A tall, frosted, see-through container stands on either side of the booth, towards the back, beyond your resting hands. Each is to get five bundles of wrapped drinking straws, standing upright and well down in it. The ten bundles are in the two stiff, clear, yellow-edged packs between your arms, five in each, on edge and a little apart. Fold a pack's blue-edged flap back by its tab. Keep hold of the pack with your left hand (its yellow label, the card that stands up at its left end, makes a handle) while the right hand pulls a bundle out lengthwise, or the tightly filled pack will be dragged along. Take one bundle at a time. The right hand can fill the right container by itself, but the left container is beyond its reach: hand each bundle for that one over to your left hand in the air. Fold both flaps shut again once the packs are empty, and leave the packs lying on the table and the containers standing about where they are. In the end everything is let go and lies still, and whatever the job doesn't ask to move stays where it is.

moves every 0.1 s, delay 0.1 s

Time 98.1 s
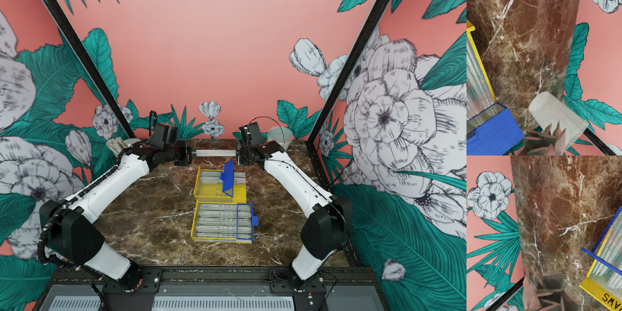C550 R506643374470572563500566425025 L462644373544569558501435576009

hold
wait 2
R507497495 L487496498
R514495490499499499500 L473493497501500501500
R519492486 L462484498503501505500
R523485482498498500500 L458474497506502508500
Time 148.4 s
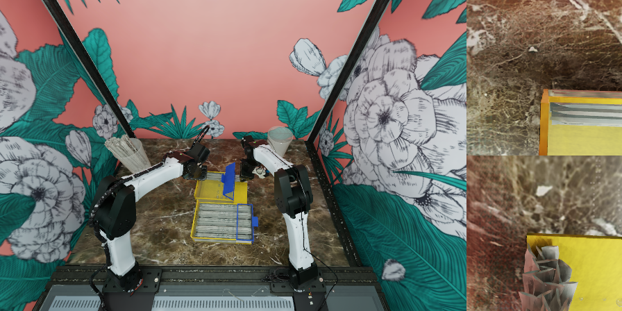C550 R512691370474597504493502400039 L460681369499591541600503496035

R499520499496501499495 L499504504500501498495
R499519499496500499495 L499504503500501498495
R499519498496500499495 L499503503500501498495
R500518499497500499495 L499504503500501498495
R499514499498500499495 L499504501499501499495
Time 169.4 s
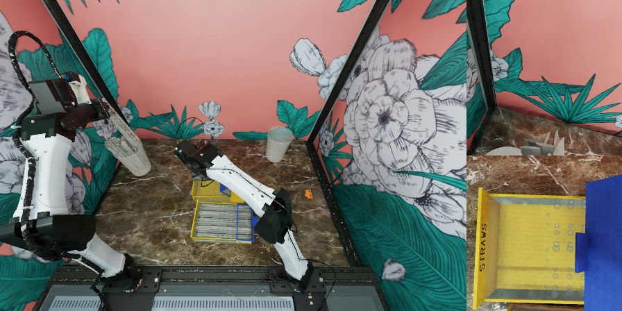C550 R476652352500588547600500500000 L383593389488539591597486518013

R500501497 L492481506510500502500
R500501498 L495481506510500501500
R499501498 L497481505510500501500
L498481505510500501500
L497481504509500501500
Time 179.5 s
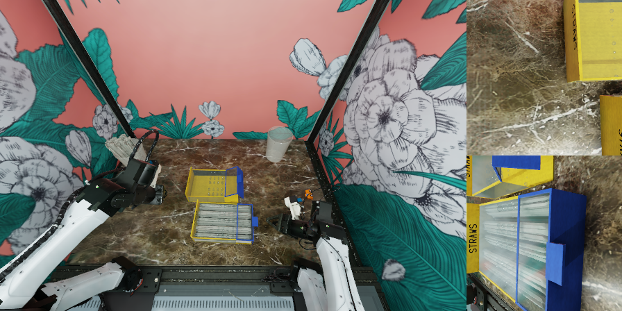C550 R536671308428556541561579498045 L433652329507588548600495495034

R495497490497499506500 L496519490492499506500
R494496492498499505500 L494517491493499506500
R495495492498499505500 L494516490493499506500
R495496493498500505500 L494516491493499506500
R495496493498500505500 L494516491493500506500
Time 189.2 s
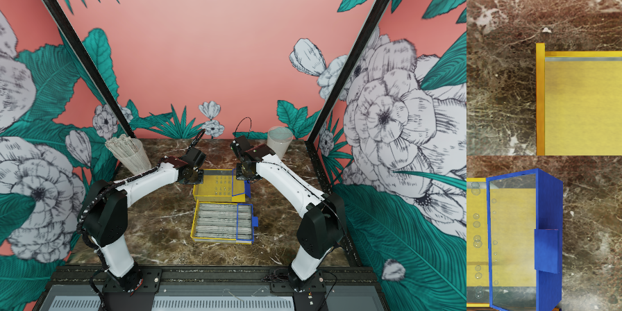C550 R517660354501593536600500496000 L457682364499591541600501499005

L507498502
L504499501
L502499500
hold
hold
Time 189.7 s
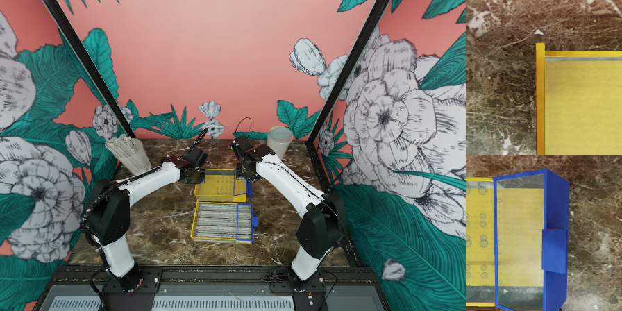C550 R517660354501593536600500496000 L458682364500591541600501498005

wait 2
R499512507
R498525513500499501500
R496538519
R496551522
R497545517498498499500
R501541512
R506536507
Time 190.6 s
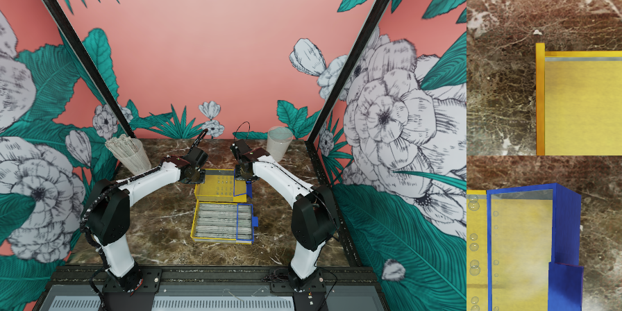C550 R516670359500593536600501497000 L458682364500591541600502497005

R507538504
R504538503500499499500
R500533503
R499531503
R501526501
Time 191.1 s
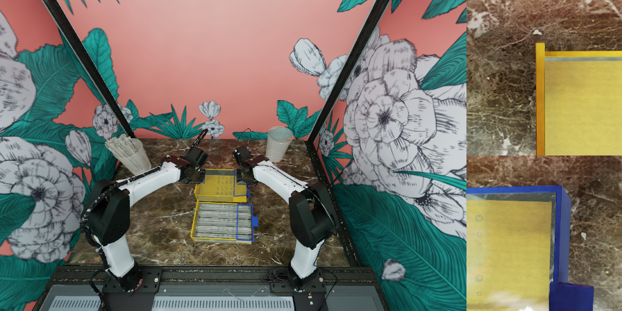C550 R517681360500593537600501498000 L458682364500591541600502497005

R501520500
R501515499
R502514498
R505503498499500501500 L500500500500500499540
R508490498499499504500 L500499500500500499540
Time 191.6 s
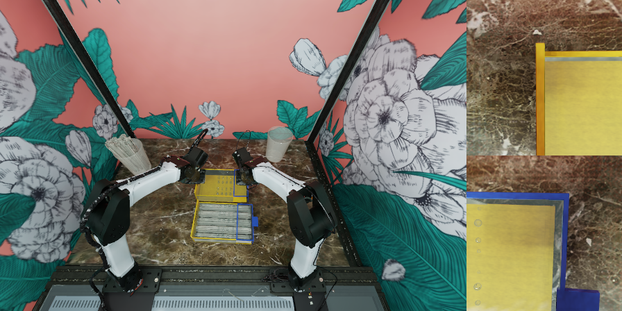C550 R517682361499593538600502498000 L458682364500591541600502496020

R513481488498500509500 L500499501500499499525
R517472477499500514500
R515471473499499513500
R512477465499498515500 L499491498
R510486461499497517500 L499482496502498499500
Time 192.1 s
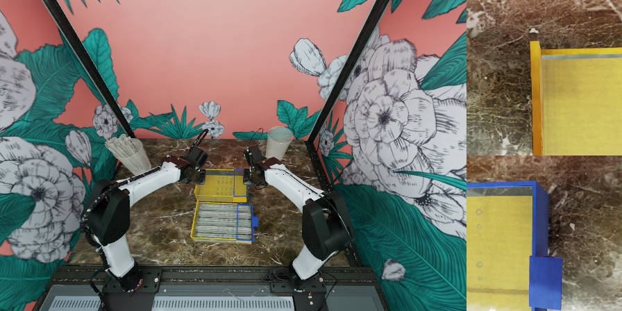C550 R523673356488591539599515496000 L459682364500591541600502495045

R510496458498497517500 L499477494502498498500
R509492460500498518540 L498467488503498498500
R506488464503498520540 L495458483503498498500
R506488464503497520529 L494455481503498498500
R507490462502497520507 L485463475
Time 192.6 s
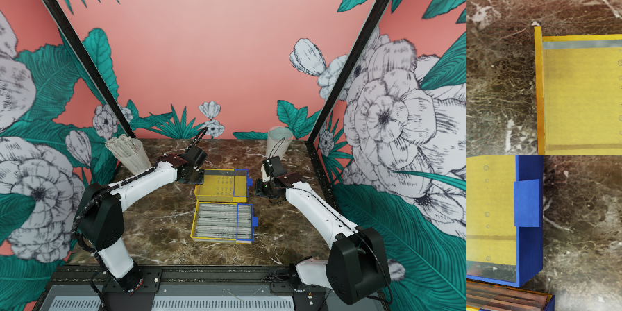C550 R529671340472588538594532495040 L458675360501591541600501495045

R505491462501496519500 L476475470500498500500
R505493459499496519500 L469485465
R503495458499495520500 L465492461497499502495
R502498456498495520500 L465494461497499501495
R500501458498495520500 L467493464
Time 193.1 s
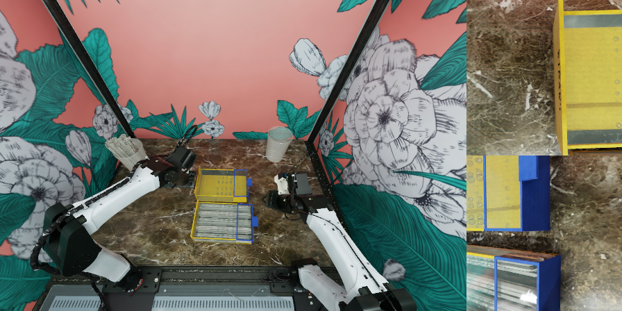C550 R536667325453577542584554494045 L450664347502591542600500495041

R496504460497494520500 L467492465
R494506463497494521500 L470492466
R492507466497493520500 L471495467498500502500
R490506470498494518500 L474497471498500503495
R488504475499493516500 L477500475498500503495
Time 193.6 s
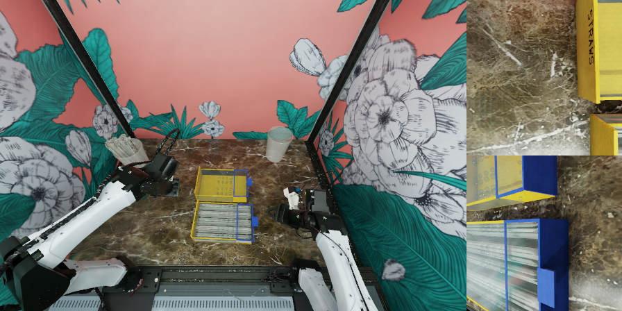C550 R538669314439567542571570493045 L440658336503590544600499495039

R488503478500494514500 L480502479497499502500
R490503482500495513500 L482504482497499502500
R491503484499495512500 L485504485497499502500
R491502486499496510500 L487505487
R491501487499496510500 L488505488
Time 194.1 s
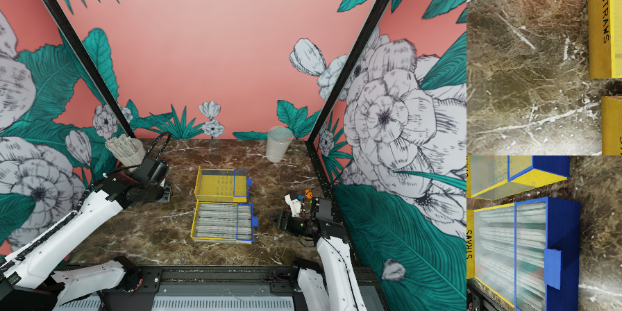C550 R537670310432560542564576496045 L436656331502590543600500495036

R492502487499496509500 L488505488
R493502487499497509500 L488505488
R492502487498497509500 L489505490
R492502489498497508500 L491506492
R492501490498497507500 L493507494
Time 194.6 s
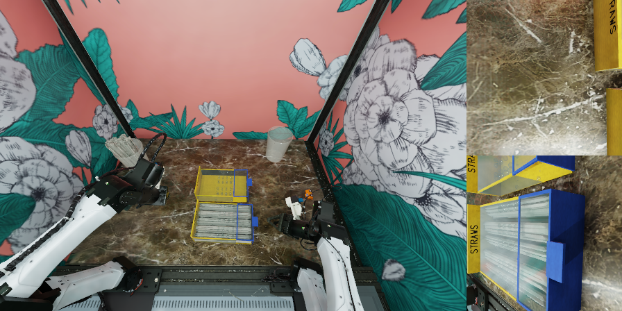C550 R537671308429557541561579497045 L433655328502590543600500495036

R492501492498498506500 L495508495
R493501492497498506500 L495507496
R493501493497498506500 L495507496
R493500493498498506500 L495507496
R494500494498499505500 L496505497
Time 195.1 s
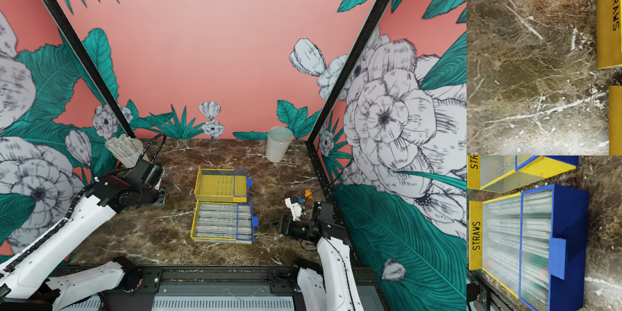C550 R536671307427556540560580498045 L433656328502591542600500495036

R496500496498499504500 L498502499
R498499498
hold
hold
hold
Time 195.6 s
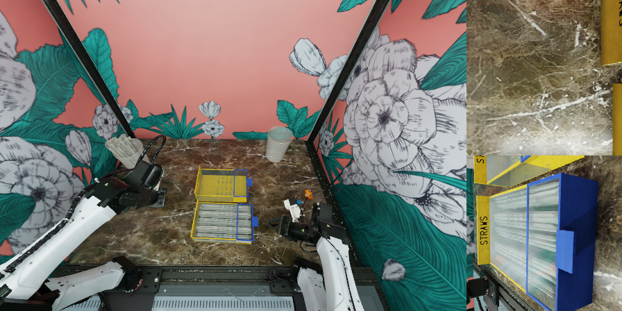C550 R535671306425553538557582497045 L432657327501591541600501496036

hold
R494507504
R488514508501500498500
R479523513
R476526521502503497500
R486517525503506497500
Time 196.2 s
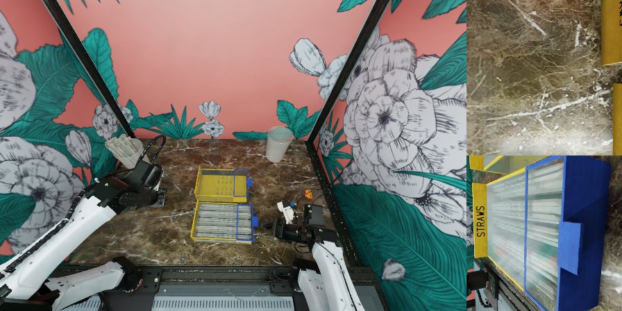C550 R527678304421553531555583498045 L432657327501591541600501496036

R490512531504509497500
R491509534505510497500
R489510528505508497500
R491507525505508498500
R498491526509508496500
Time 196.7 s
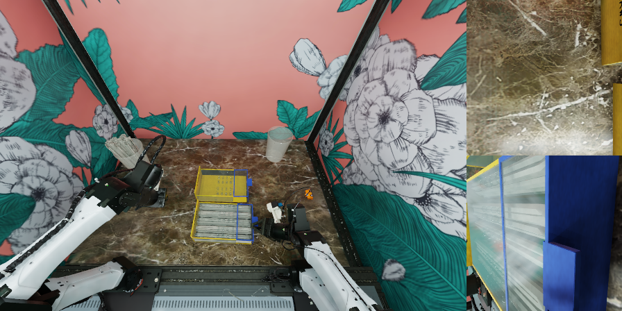C550 R521684307422555530556583494045 L432657327501591541600501496036

R501478525511506494500
R501466521509505488500
R500455519508505483500
R494454515505505477495
R492460511502506473495
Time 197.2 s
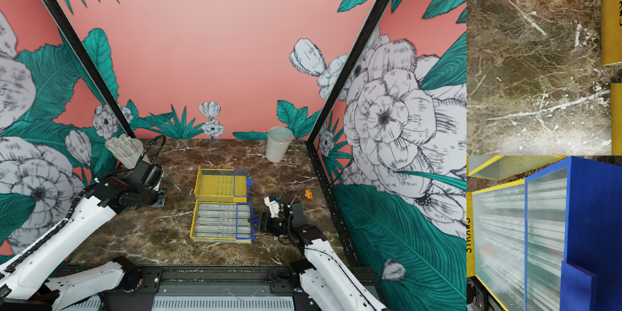C550 R519676311428561533564577499044 L432657327501591541600501496036

R487468510501508470490
R485474512501511468492
R482482513503512468490
R479484516505513469494
R476491517507512470495
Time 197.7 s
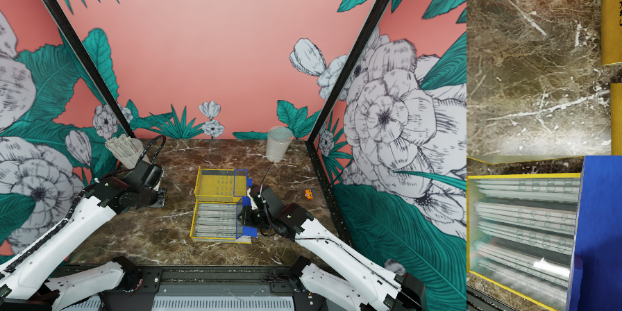C550 R505665310455585527589546502029 L432657327501591541600501496036

R473493518508512471500
R474499517509511472500
R477503517509510474500
R486502516510509479500
R492500515510508483500
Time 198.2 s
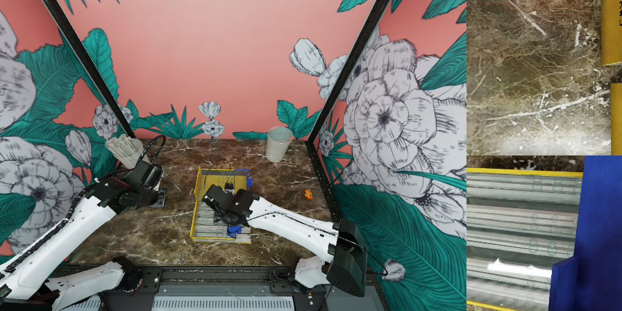C550 R490668311486596526599514501027 L432657327501591541600501496036

R503482508507511492500
R508465502504515498500
R510453497502517503500
R518459496498520505500
R528470494495523506500
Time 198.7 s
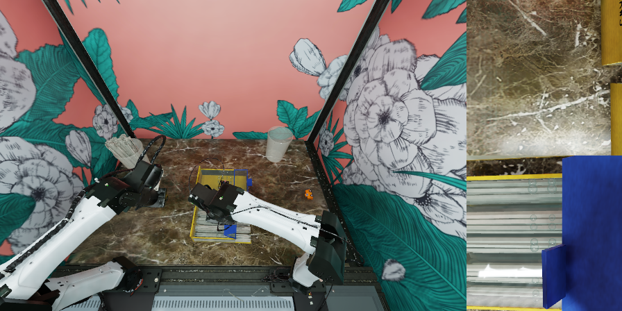C550 R490661310493597525599510488027 L432657327501591541600501496036

R535480493492525507500
R536484495491526508500
R535489494491526509500
R533492492490525508500
R531493492490524509500
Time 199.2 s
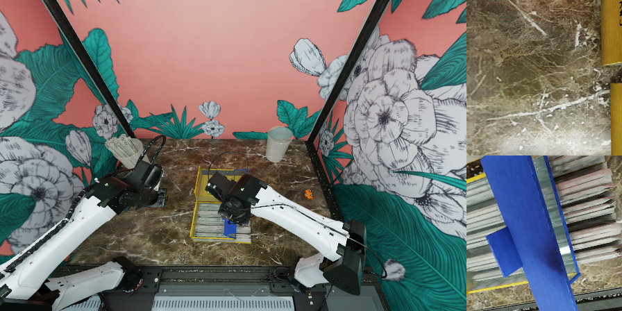C550 R501656307489598513591515461027 L432657327501591541600501496036

R529493493490524509500
R527495493490524509500
R525498492490524508500
R521501493490523509500
R518504494490523509500
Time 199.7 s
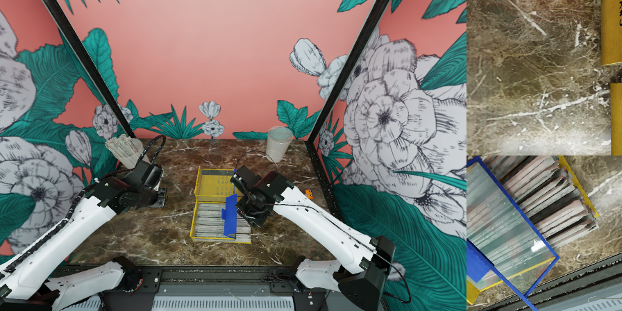C550 R513656304478598501571517432027 L432657327501591541600501496036

R514508494490523509500 L508495497498500500500
R511510494490523509500 L515489494495500500500
R506513495491522509500 L526483487490500500500
R503514497493521509500 L533479482487499500500
R500512499495517508500 L529484480486498501500
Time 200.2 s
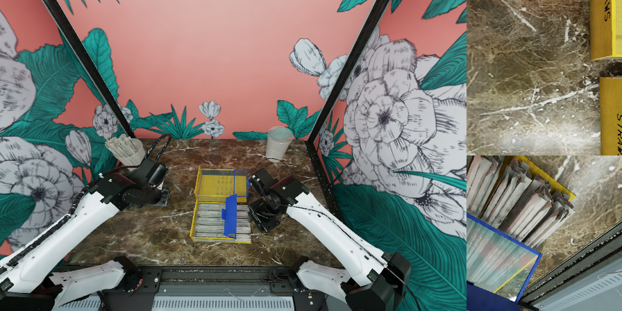C550 R519661299467594492549509413027 L439652325502593536600500493036

R499513499495516507500 L528497476485497502500
R499514499495516506500 L527507475485496502500
R500515499495515505500 L527511476486496502500
R500513500497514505500 L524510482489496501500
R499509503498512504500 L521507487492496500500
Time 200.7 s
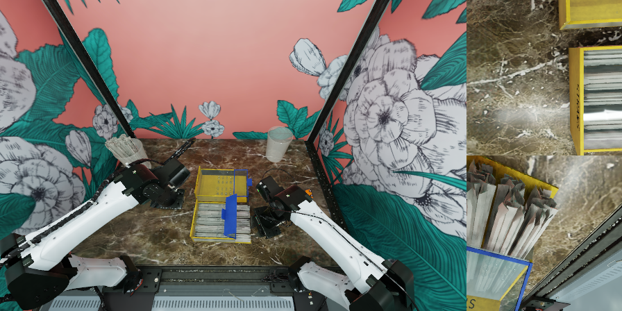C550 R519668296458590488533502405027 L451654318500598522600501493036

R499507504499511504500 L518505489493497500500
R499505505500509503500 L516504491494497500500
R499505504500508502500 L514503492495498501500
R500504503501507501500 L512502493496498501500
R500503504501506500500 L511501493496498501500
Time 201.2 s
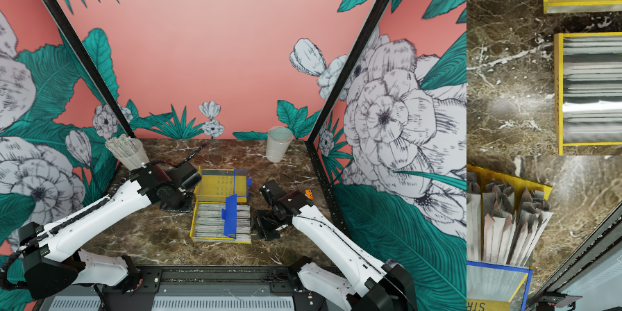C550 R518671295453587488524500403027 L456657316500598518600501494036

R501503504501506500500 L510501493496498501500
R501504504501506500500 L510502494496499501500
R502504504501506500500 L508502494496499501500
R502502504501505500500 L506500495497499501500
R502500505502504499500 L504499496
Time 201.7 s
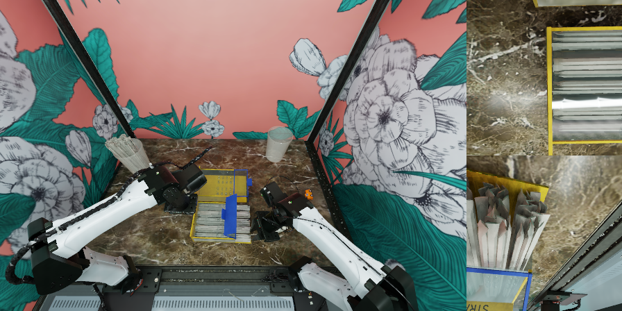C550 R518672295451586488520498402027 L459658315500599515600501495036

R501500504502503499500 L504498496
R502501504502503499500 L503498496
R502501504502502498500 L503498496
R502501503502502498500 L502499497
R502501503502502498500 L500500497
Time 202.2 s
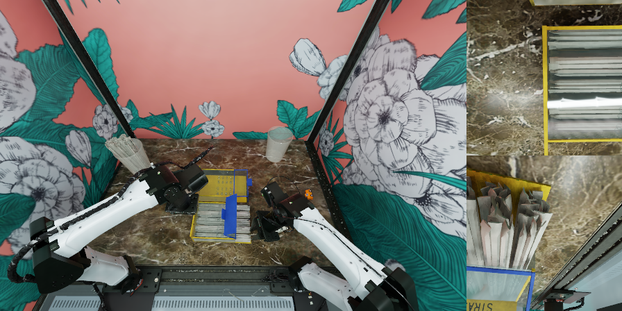C550 R518672295450586489519499402027 L460658315500599515600501496036

R502501503 L499500497
R502502502 L499500498
R502502501
hold
hold
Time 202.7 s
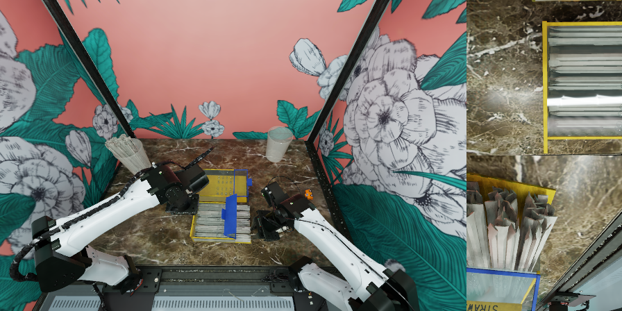C550 R519672296452587492517500401027 L460658314499599514600501496036

hold
hold
R501512501499499500500
R503525502499498500500
R503530503 L498513500508500500500
R502528506 L495526499515500500500
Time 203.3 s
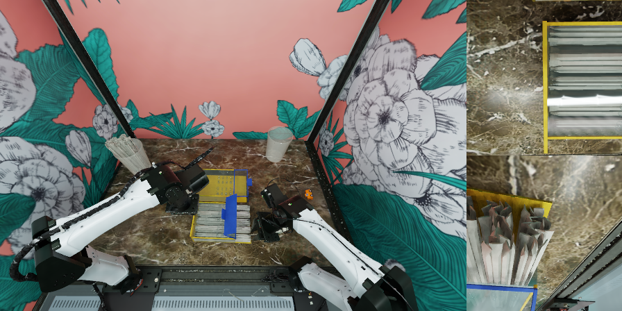C550 R520679295454588489517497401027 L460658314499599514600501496036

R495518508503498501500 L494539499522499500500
R490513507503498501500 L496538505527498498500
R490507505502498501500 L503525514525497496500
R487513504502500501500 L507519521520496495500
R486518503 L508515524515496494500
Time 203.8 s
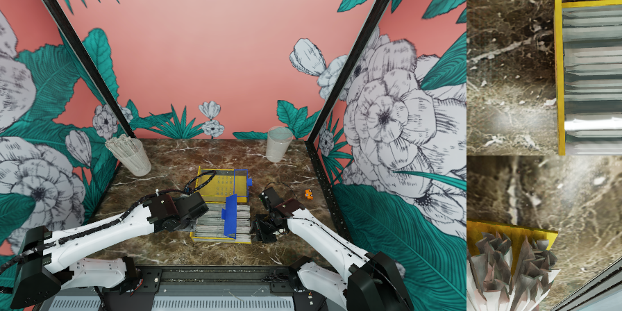C550 R519684297453588490519499402027 L457673310497595531600505493036

R485522502501501502500 L505517521511497496500
R486518505 L503517517508498498500
R489512506501502502500 L502513514506499499500
R490510505 L499513512505499500500
R491508504 L496512511504499500500
